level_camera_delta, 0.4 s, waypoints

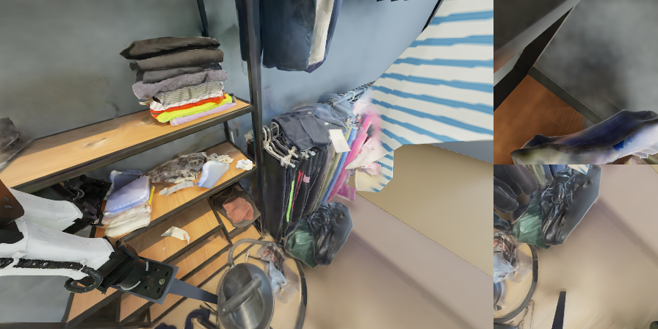R 517 169 170, 10 88 46, 98 -1 -21, 94. L -618 369 323, -58 34 74, 49 -58 65, 89. Camera 768, -7 67 74, 99 11 0

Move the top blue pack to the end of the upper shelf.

R500500500500500500501 L504507491498499499501
